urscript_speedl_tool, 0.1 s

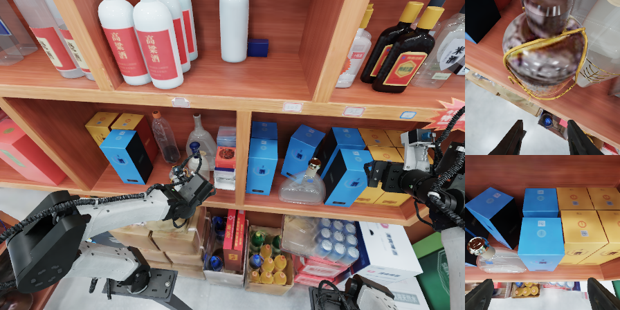R 408 418 338, 10 54 84, 99 -1 -11, 94. L -179 650 403, -24 70 68, 94 0 34, 46. Camera 734, 0 73 68, 100 0 0

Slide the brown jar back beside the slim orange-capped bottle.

speedl(in_tool([0.000, 0.000, 0.000, 0.00, 0.00, 0.00]), a=5) # right
rq_move(0) # right
speedl(in_tool([0.000, 0.004, -0.001, 0.00, 0.00, 0.00]), a=5) # left
rq_move(132) # left
